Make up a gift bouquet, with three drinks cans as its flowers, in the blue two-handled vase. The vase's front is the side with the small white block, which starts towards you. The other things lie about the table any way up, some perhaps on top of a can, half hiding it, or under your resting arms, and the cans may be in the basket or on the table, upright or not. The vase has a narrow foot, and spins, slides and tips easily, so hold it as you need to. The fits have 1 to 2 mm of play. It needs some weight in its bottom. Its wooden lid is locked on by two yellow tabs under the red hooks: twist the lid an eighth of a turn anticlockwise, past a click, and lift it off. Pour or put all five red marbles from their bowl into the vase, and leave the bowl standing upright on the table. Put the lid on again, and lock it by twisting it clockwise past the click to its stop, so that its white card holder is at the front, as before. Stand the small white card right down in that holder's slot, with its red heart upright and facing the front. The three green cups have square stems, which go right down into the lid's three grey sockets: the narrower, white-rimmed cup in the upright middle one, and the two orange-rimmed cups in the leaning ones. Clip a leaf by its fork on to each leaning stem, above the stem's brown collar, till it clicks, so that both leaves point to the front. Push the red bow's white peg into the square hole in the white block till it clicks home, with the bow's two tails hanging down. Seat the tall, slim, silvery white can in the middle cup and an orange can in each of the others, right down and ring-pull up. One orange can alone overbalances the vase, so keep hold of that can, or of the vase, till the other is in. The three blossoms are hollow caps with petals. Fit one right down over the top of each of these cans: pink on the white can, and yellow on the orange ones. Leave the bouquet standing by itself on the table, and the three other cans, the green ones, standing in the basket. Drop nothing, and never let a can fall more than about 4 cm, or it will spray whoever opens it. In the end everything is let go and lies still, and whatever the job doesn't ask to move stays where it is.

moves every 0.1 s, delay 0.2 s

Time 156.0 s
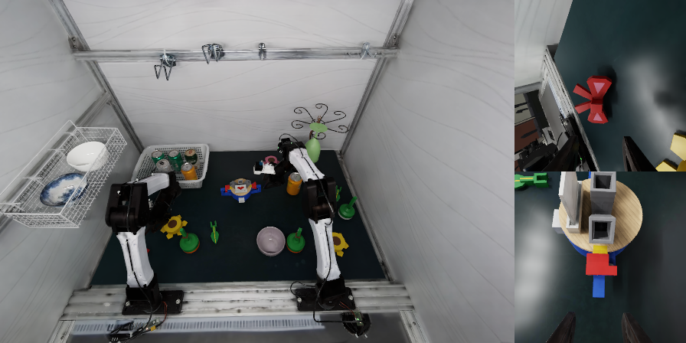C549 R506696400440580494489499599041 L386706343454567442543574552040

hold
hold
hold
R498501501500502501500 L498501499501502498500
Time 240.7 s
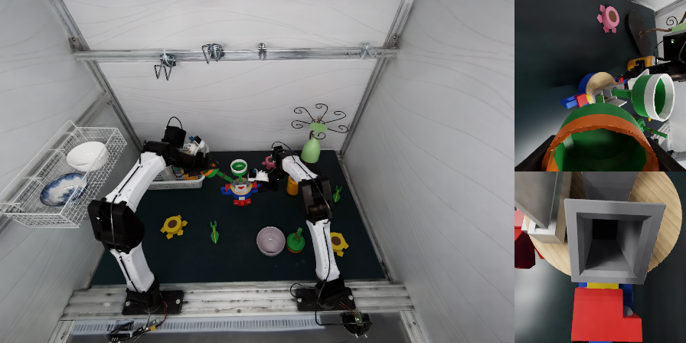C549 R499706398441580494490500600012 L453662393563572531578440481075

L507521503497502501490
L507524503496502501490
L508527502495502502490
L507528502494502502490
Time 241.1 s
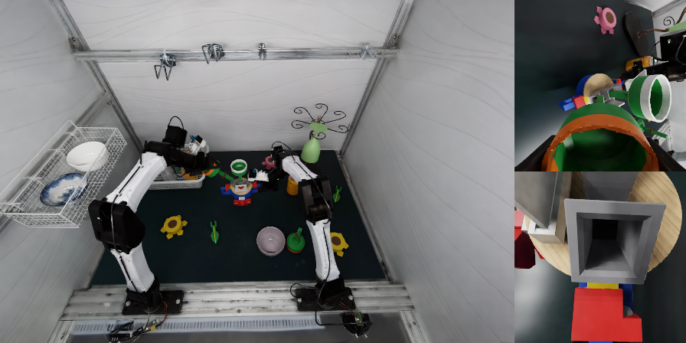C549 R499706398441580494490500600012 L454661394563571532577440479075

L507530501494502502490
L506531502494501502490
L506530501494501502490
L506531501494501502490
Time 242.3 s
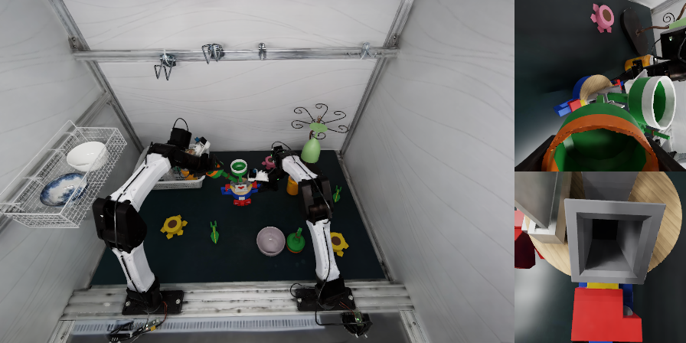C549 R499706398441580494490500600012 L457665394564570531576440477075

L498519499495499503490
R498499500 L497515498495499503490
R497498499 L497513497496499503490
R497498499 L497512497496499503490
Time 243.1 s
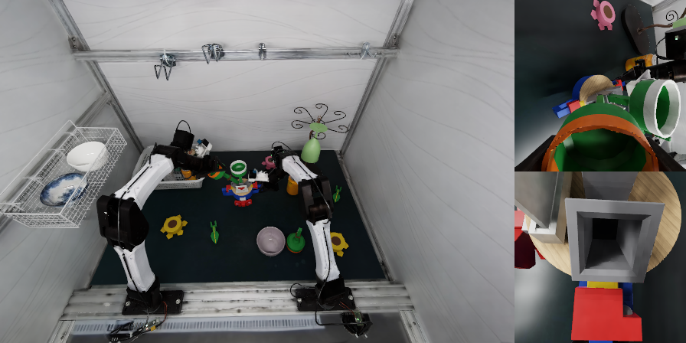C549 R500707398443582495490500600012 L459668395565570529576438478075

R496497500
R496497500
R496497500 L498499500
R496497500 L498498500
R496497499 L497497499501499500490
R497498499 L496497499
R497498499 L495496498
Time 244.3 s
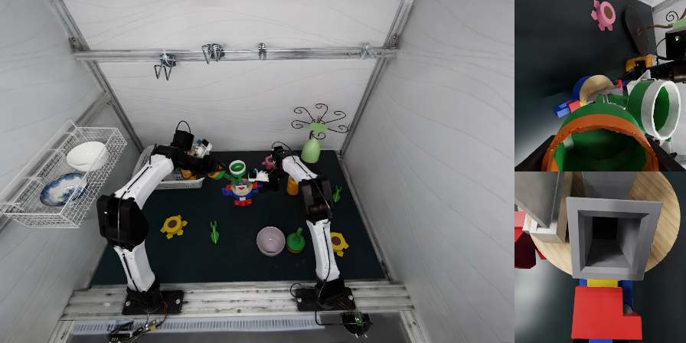C549 R500707398442582495491499600012 L458668396566570529575438478075

R497497498 L492488494502498500490
R498497498 L491487494
R498497498 L491486494
R499497498 L491485494
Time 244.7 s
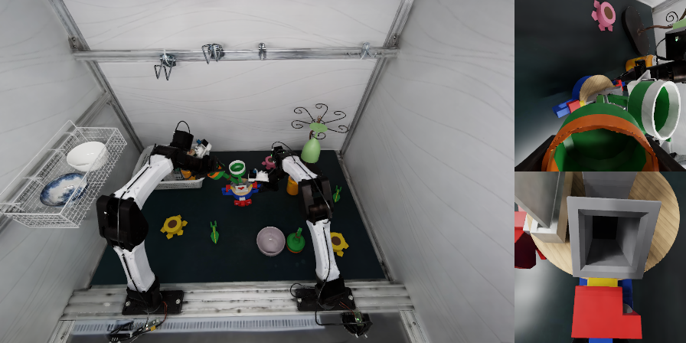C549 R500707398442581495491499600012 L458668395566569529575438479075

R500497499 L490484494502498500490
R500498499 L489483494503498500490
R500498499 L489484494503498500490
L489485494502498500490
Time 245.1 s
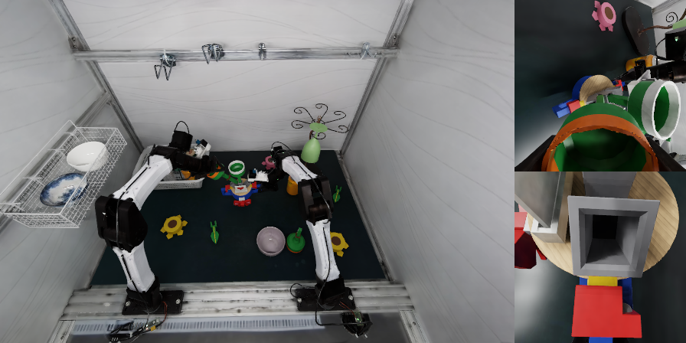C549 R499706398441581495490499600012 L457668395566569530575438479075

R503500500 L489487495502498500490
R503501500 L488489495
R502501500 L488490494501497501490
L488490494501497501490
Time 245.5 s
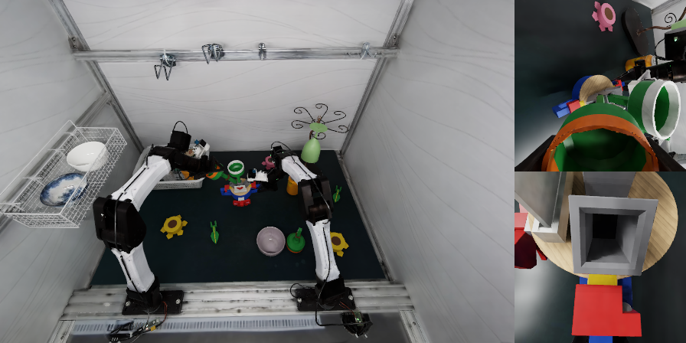C549 R499706398441580495490499599012 L457667394566569530575437479075

L487490494501497501490
L486491494501497502490
R501501501 L486491494500497502490
R502501501 L486492494500497502490
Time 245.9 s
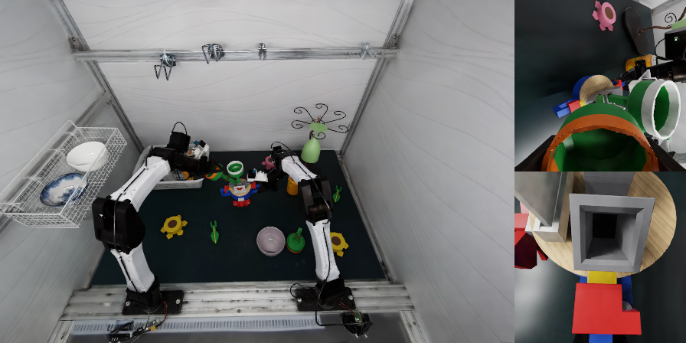C549 R499706397440580494490500599012 L456668394566569530575437479075

R502501502 L485492494500496502490
R502501502 L484493493500496502490
R502501501 L485492493500496502490
R501501501 L486491494500497502490
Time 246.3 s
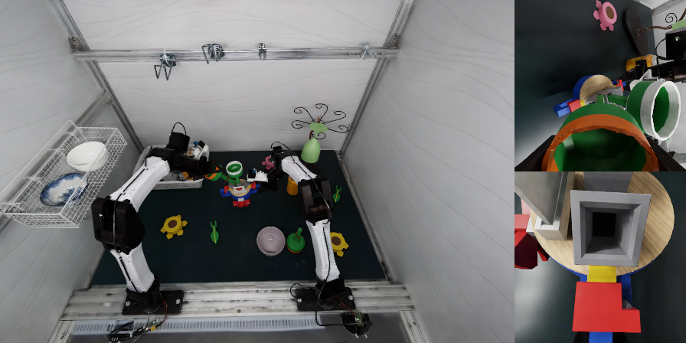C549 R499706397440580494490500599012 L456668394566569530575437480075

R502501502 L486491495500497502490
R502501501 L486491495500497502490
R502501502 L487491495500497502490
R502501502 L488491495500497503490
R503502502 L489492497501497503490
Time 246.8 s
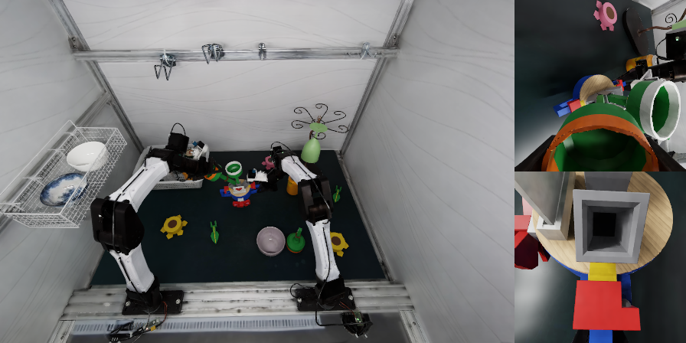C549 R498706397440580494489500599012 L455668393566568530575436480075

R504502502 L493495499501498502490
R504502502 L496498502
R504503502 L498500503
R504503502 L498500504
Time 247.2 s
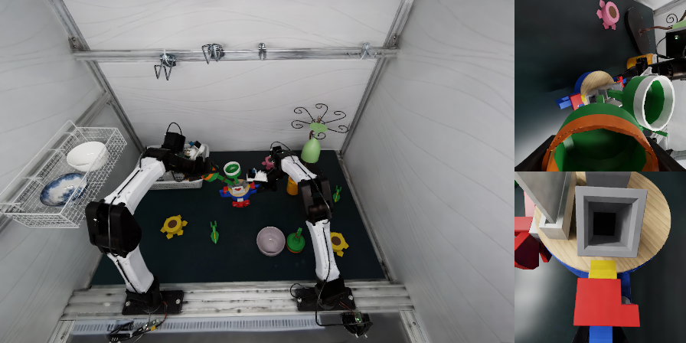C549 R498705397439579494489500599012 L453666391565569531576437482075

R504503502 L499500504
R504503501 L499500503
R504503501 L499500503
R503503501 L499500503
R503503501 L499500503
R503503501 L499500503
R503503501 L499500503
R503503501 L499500503
R503503500 L499501503
R503503500 L499501503
R503503500 L500501502
R503503500 L500501502
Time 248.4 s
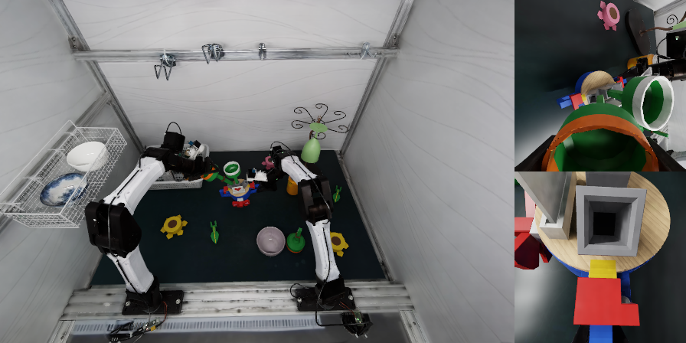C549 R498705397440579495489499599012 L452666392565570531576438482075

R503503500 L500501502
R503503500 L500501502
R503503500 L499500501
R502503500 L498500501
R502503500 L497499500
R502503500 L496498499
R502503500 L495497499501499500490
R502502500 L495496498
R502502500 L494496498
R502502500 L493496497
R502503500 L492497497500498500490
R502502499 L491498497
R502503499 L490499497
R502503499 L489500497499497500490
R502503499 L489502497499497501490
R502503499 L488504496498497501490
R502503499 L488505496498497501490
R502503499 L487506496498497501490
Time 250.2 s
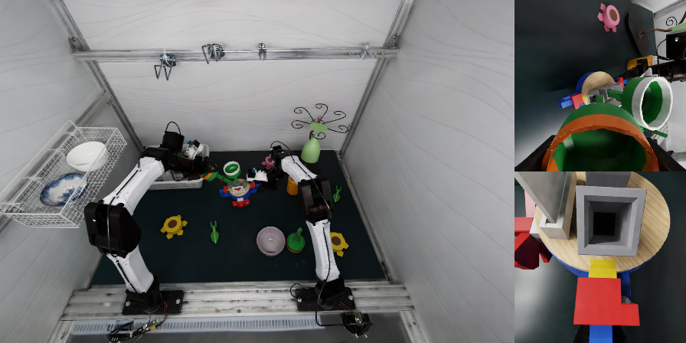C549 R498705397440579495489499599012 L452665392565569532576437482075

R502503499 L486507496497497501490
R502503499 L485508496497496501490
R502503499 L486508496497496501490
R502503499 L489509495496497502490
R498503497 L505499492498502496490
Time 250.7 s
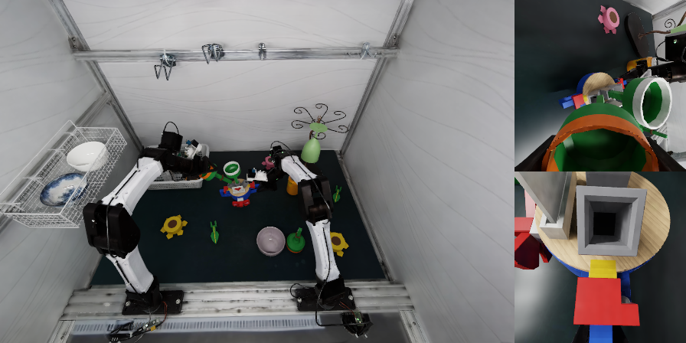C549 R499705398440580495490499600012 L446668393559573535580441487075

R490504493498497500490 L520489492501507491490
R489504493498497500490 L524486492501508489490
R489504493498497500490 L524486492501508489490
R490504494498497501490 L523486492501508489490
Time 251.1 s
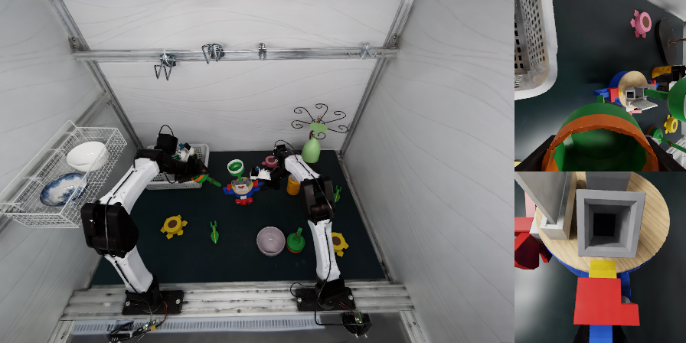C549 R502704400441581497493498600012 L441671393552578536584446494075

R492504494498498502490 L519487493501507489490
R494504496498499502490 L514488495501505491490
R497504497498499502490 L510490497501504493490
R499504497497500502490 L507491497501503494490
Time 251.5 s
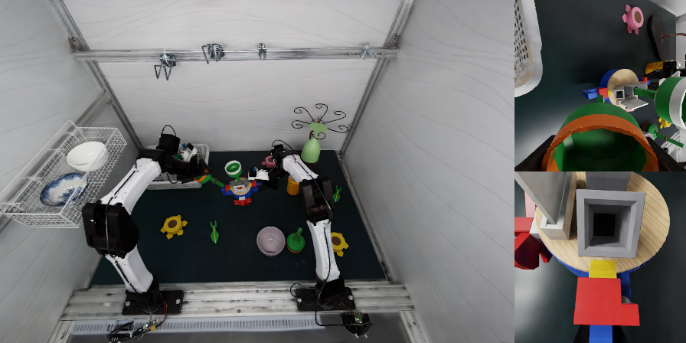C549 R500704399442581497491497600012 L445670392557575533581442490075

R499504497497500502490 L505492498501502496490
R499504498 L502494499
R499504498 L500497499
R499504498
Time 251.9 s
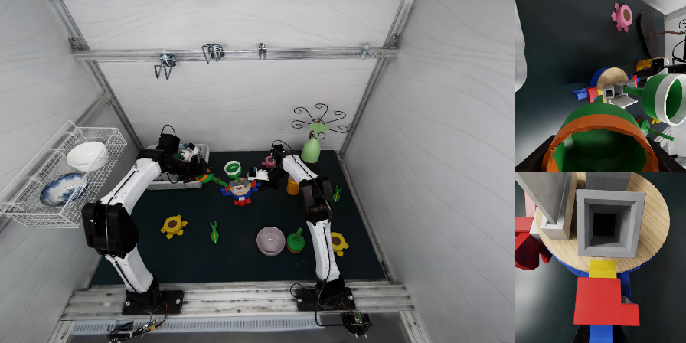C549 R500704399442581497491497600012 L447668391562572532578438488075

R499504498
R500503499
R501502499
R501502500
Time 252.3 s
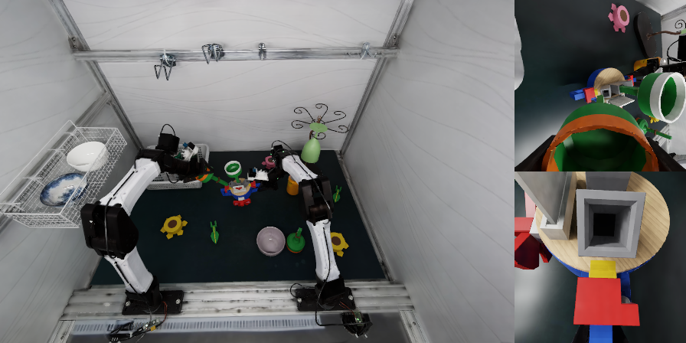C549 R499705398440580495490499600012 L447667391562571532577438487075

R501502500
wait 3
L500500501500501499490
L500499500501503498490
L500499502501506496490
L500498503501508494490
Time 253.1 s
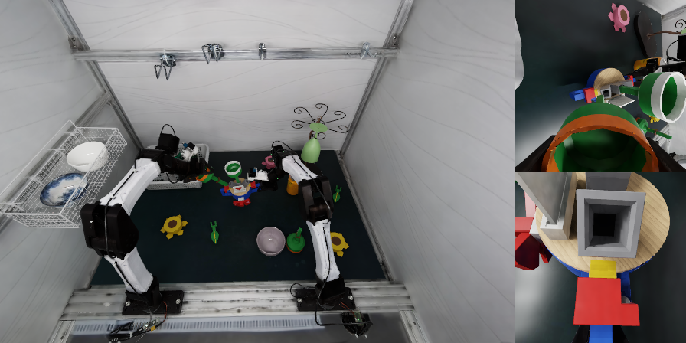C549 R499705398440580495490499600012 L447668391562571532577438487075

L498499505501508493490
L498502507499507493490
L501506506498506495490
L502508505497504496490
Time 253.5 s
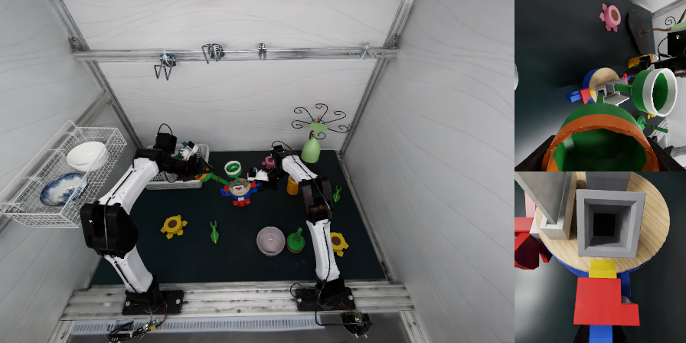C549 R499705398440580495490499600012 L446666392568567531573435480075

L502506503497503497490
L501505502497502498490
L501504503497502498490
L500505503497501498490
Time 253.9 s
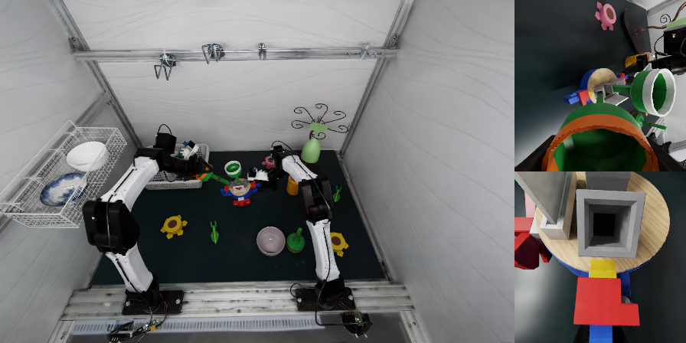C549 R499705398440580495490499600012 L447666392570565529571434478075

L500505503497501498490
L499506502
L499503501
hold
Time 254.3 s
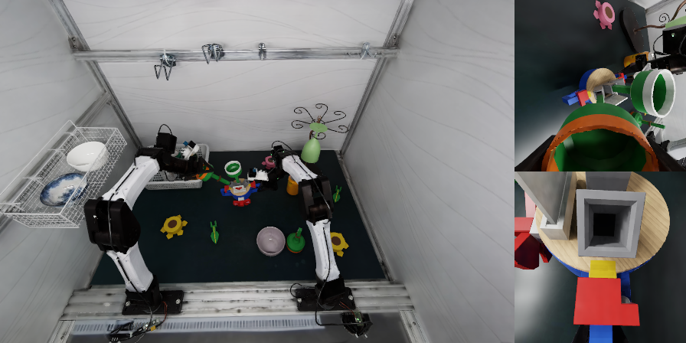C549 R499705398440580495490499600012 L447668393571565527570432479075

hold
hold
hold
hold
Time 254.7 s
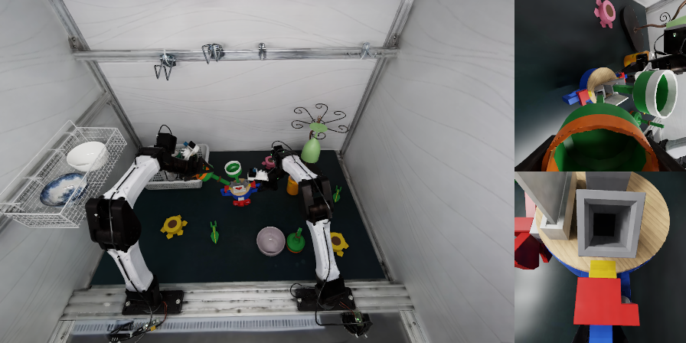C549 R499705398440580495490499600012 L447668393571565526570432479075

L500501501
L501502501
L502503502
L503504502500501501490
L503504502
L502503502
L502503501
L502502500
L502502500
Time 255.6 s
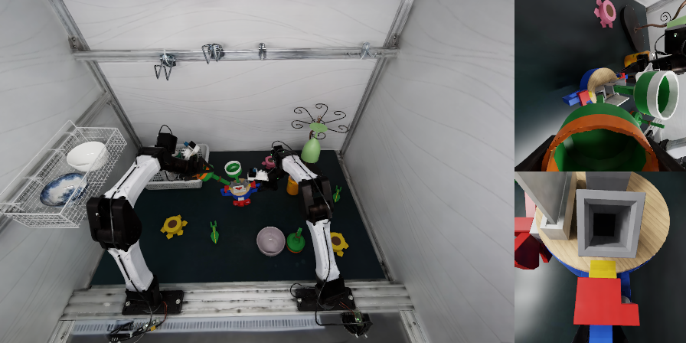C549 R499705398440580495490499600012 L447668393571565526570432479075

L501502500
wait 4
L501501501
L501502501
L502502502
L503503502499500500490
L504503502
L504503503
L505504503
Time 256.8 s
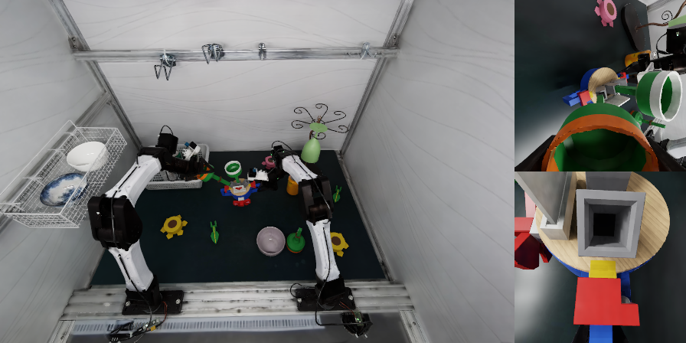C549 R499705398440579495490499600012 L447669394571565525570432479075

L507506504
L508507503
L508508502500498500490
L506506502
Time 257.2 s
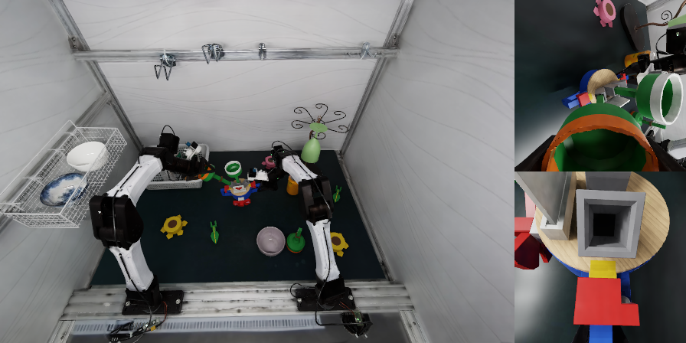C549 R499705398440579495490499600012 L449670394572565525570432478075

L506507501
L505506501
L504506500
L504506499
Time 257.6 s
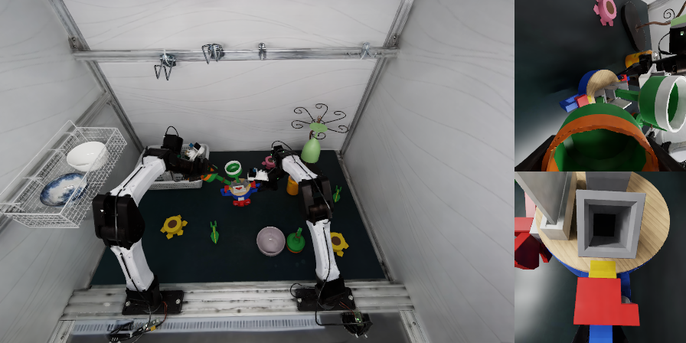C549 R499705398440579495490499600012 L451672395572565525570432478075

L504506498
L503504498
L502503498
L502502498
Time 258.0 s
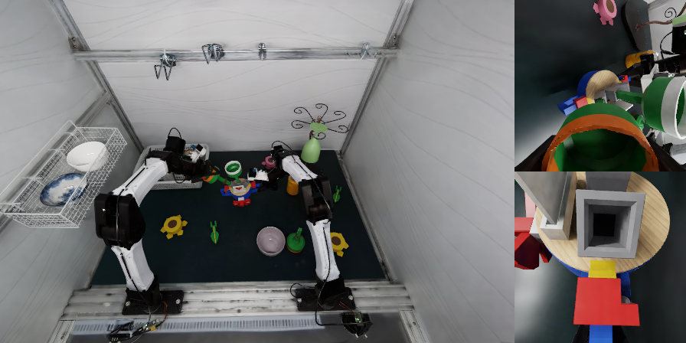C549 R499705398440579495490499600012 L453674395572565525569431478075

L502503498
L502503498
L500500500500500500490
hold
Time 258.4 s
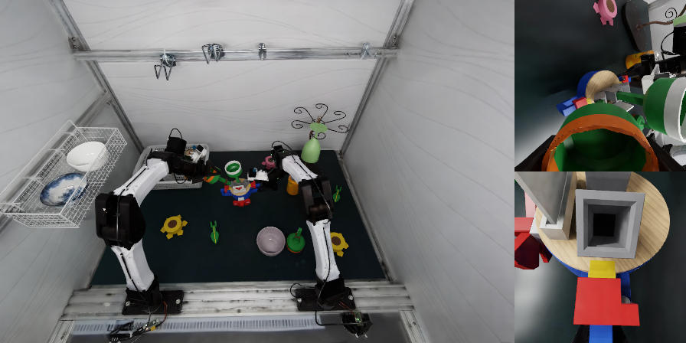C549 R499705398439579495490499600012 L453675395572565525569431479075

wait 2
L501500500
R501501500 L501499500
R502502500500500502490 L503499500500500502490
R502503500500500503490 L505498500500500503490
R501504500500499505490 L506499500499499505490
R501503501501499506490 L505500499498499506490
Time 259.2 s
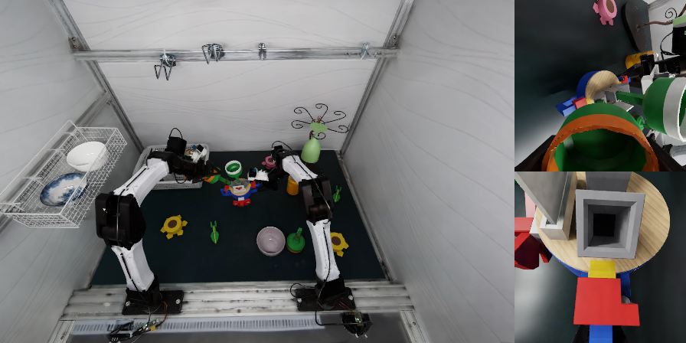C549 R499705398438578495491500600012 L454674395571565525570432478075

R502504501501499505490 L505500499497498506490
R502505500500499505490 L505500499497498505490
R502504501500499504490 L505500499498498505490
R502504501500499504490 L505499500498498504490
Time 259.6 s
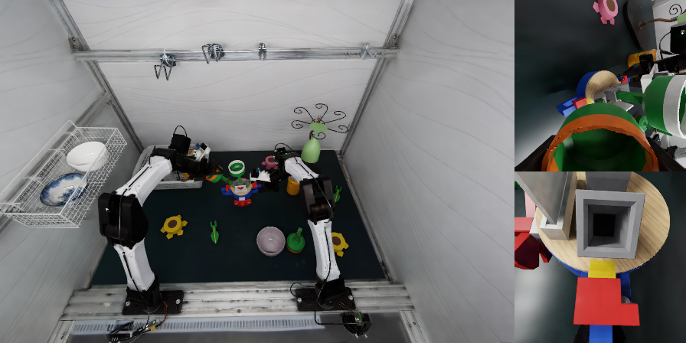C549 R500707398434575494491500600012 L456673395568569525573436477075

R501504500500499504490 L504499500498498503490
R501503500500499503490 L504500500498498503490
R500502500 L504500500498498503490
L503500500498498503490
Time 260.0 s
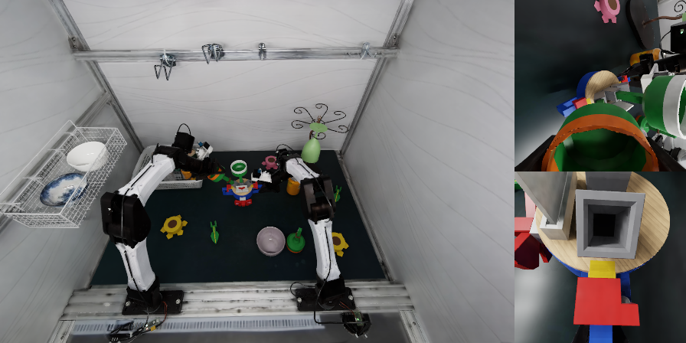C549 R500708398431572494491500600012 L458672396565572525576439477075

L503500500498498502490
hold
hold
hold
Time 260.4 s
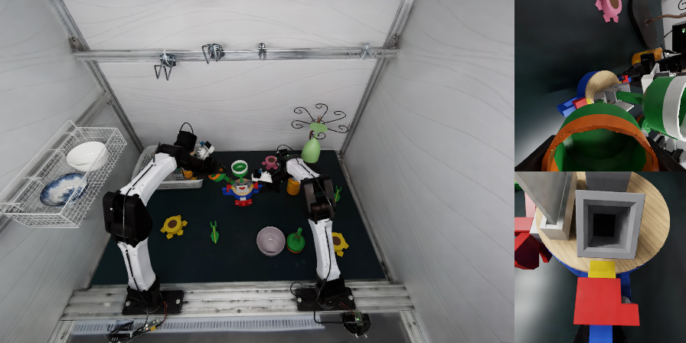C549 R500708398431572494490500600012 L459672396564573524577440478075

hold
hold
L500500500499499500514
L500501500499500500514
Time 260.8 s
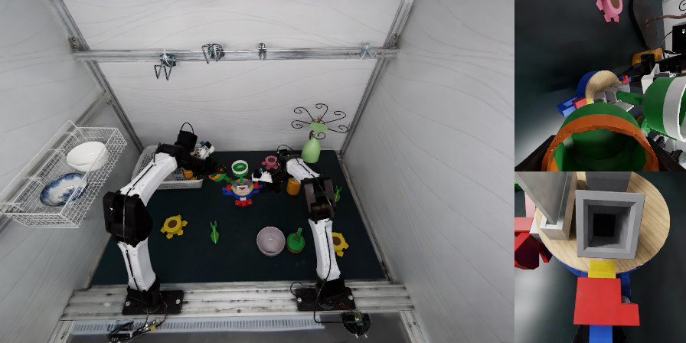C549 R500708398431572494490499600012 L459672396563573524577440479075

L500500500500500500513
hold
L499502499
L499503499
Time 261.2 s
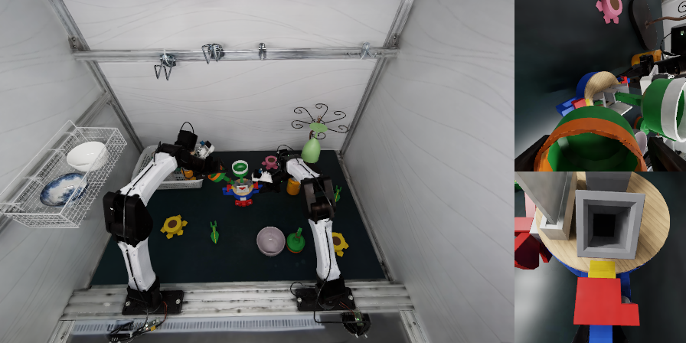C549 R500708398431572494490499600012 L459671396563573525577440479088

R501500500500500500530 L499502499
R501500500500500501530 L499502499
R500500500500500501523 L499502499
R499496500 L499502499
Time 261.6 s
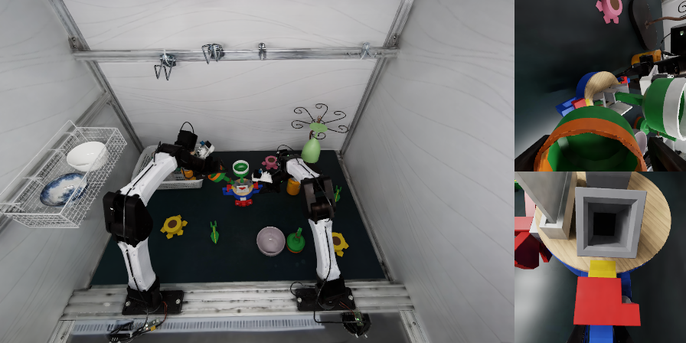C549 R501709398431572493490501600040 L459671396563573525577440479088

R499494501 L499502499
R499495501 L499502499
R501486501 L495496498501501500500
R503478501503500501500 L491490497502502499500
R508474501503500501500 L487485494
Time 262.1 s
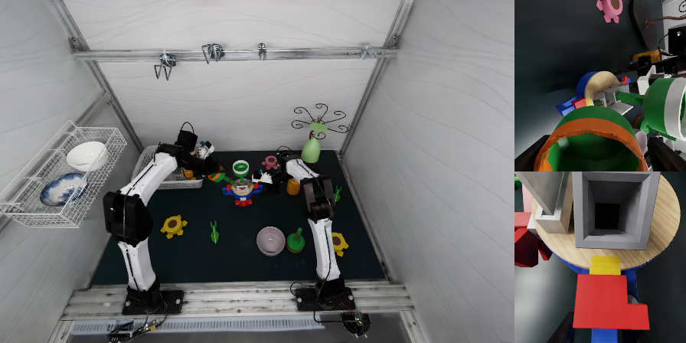C549 R501710398431572492490501600041 L459672396563574524577440480088

R513469503504500501500 L484479492
R518465504505500500500 L480472490502501498500
R520462506506500498500 L480464489502501498500
R519467497503502495500 L482458487503501498500
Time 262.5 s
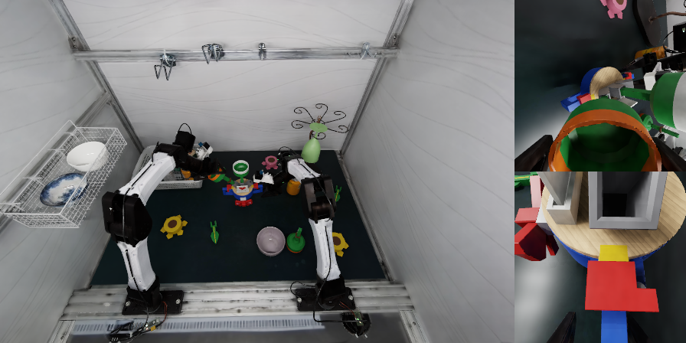C549 R504709397432572490491504599041 L455673394563575522578440481088

R517473489500504492500 L484456485504501499500
R515479479500505490500 L491461476502503501495
R514485474499505488500 L497466469500505503495
R518486469499508485500 L504471461498507505480
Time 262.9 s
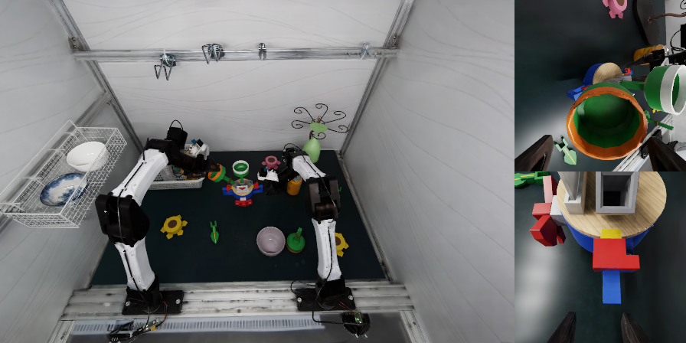C549 R509704394436576491493506600041 L451665392562575521578441481086

R520483470499510483500 L509475455496509506483
R524479464500514480500 L518478449500515506475
R527476464500516479500 L524480446504520505483
R533473460501521478500 L533487447511526503481
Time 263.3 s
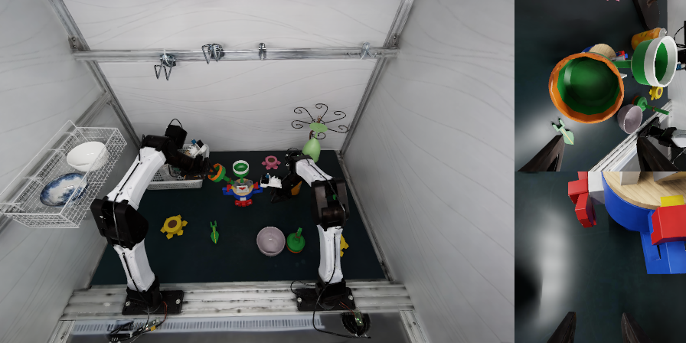C549 R516703382448585490502513599041 L454661381560579512579443478059

R538471461502525477500 L540495449515531501489
R542467460503531478500 L549506457520535497495
R544463462505535479500 L556511468525537493500
R545457466508541483500 L563513476529538488500
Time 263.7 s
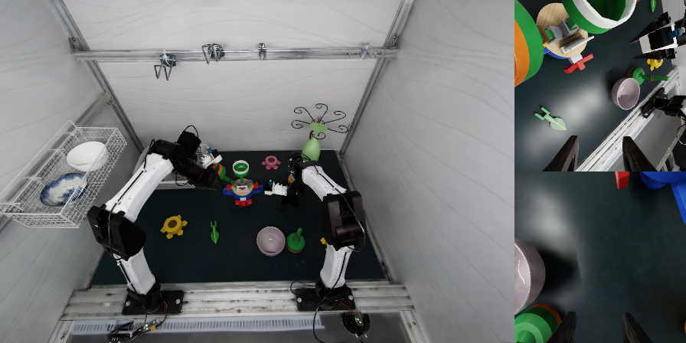C549 R526696367466594498524511596041 L467661364560580499569447451040

R546454470510545486500 L569510481532539483500
R546448476513549492500 L573506484534540477500
R545444480516552496500 L576503486535539473500
R544440486519553503500 L577503487535538470500
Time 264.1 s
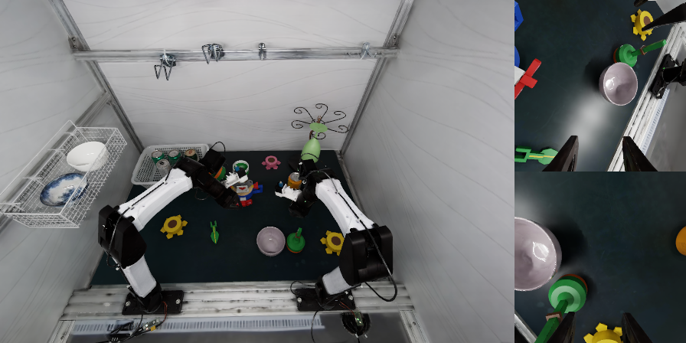C549 R538682357483597517559496581041 L487673354564576490539457418040

R541436489523553508500 L579506487533538469500
R539436497527551513500 L574509488529534471500
R537435505532549516500 L569508487526530472500
R533445511531541516500 L557504488521523476500
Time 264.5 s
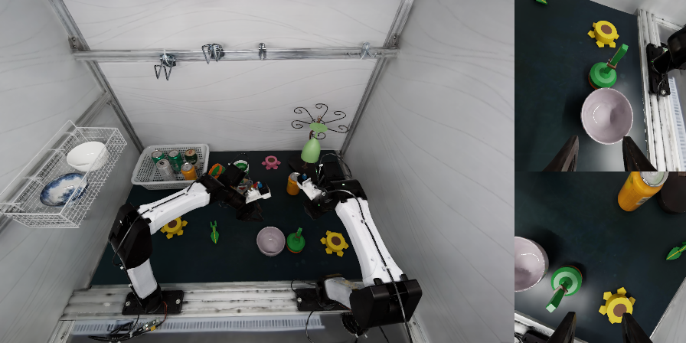C549 R550665352493591541590488541041 L509679348575563483496478403040

R529453516530534514500 L549501489517518480500
R522469518524524510500 L536499492511512485500
R517482518519517506500 L526498494506508490500
R512486515514510503500 L518494497504505492500
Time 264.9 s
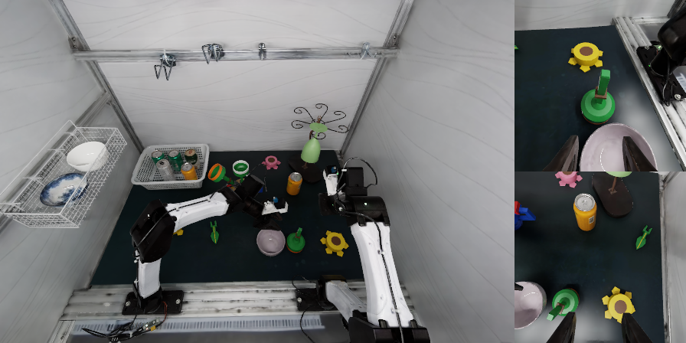C549 R559654353500579562600496504041 L524686343580555476475494403040

R509485512512507501500 L514490499503503493500
R506481510511505500500 L511488500503503494500
R504482508510503500500 L509488500502502494500
R504483507510503499500 L508489501502502495500
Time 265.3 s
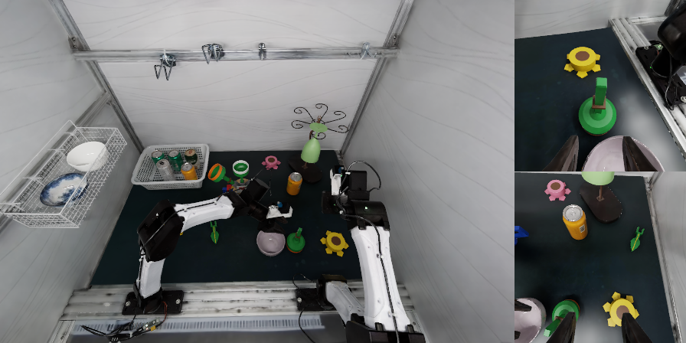C549 R561655355502577564600499498041 L527688342581554476473497404040

R504483507510503499500 L508489501502502495500
R504483507510503499500 L507490500501502496500
R504483508509503499500 L506490500501502496500
R504485507508503499500 L505492500501502497500
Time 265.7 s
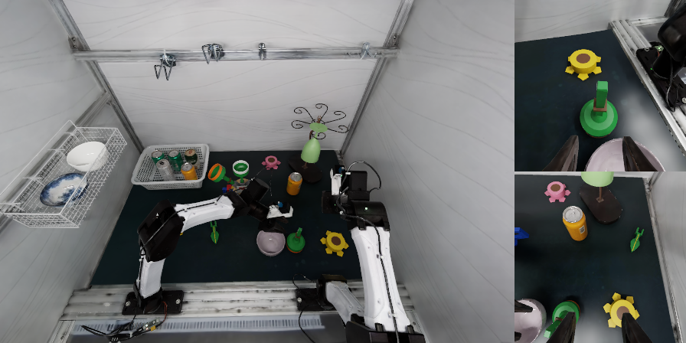C549 R561654355502576565600499497041 L528687343582552476473498404040

R503489506506502499500 L502496500
R502492504504501499500
R501495502
R501498500
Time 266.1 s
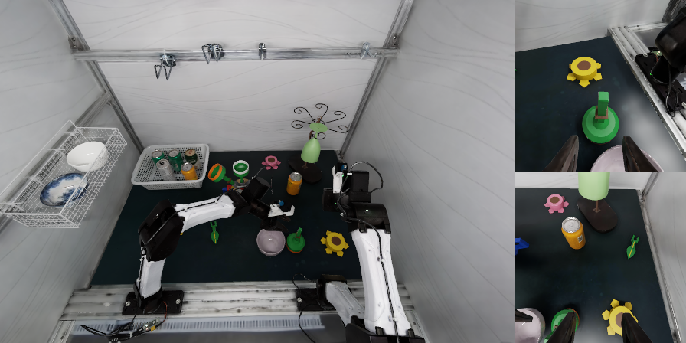C549 R562651357505571570600499495041 L529684343583550475471499404040

hold
hold
hold
L502502499
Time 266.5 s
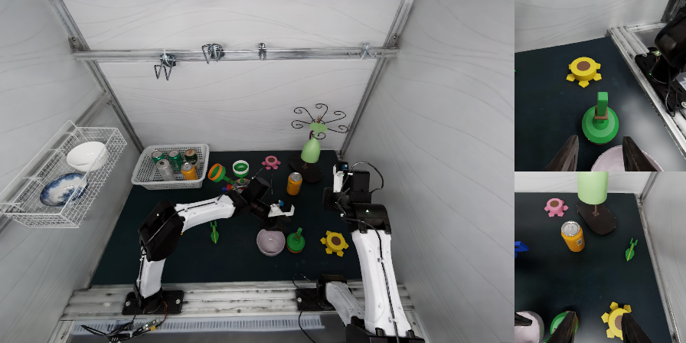C549 R562651357505571570600498495041 L529685343583550475471500404040

L505504498
L513507497
L520508497500498499500
L523508497
L521507498501497499500
L519505501502496500500
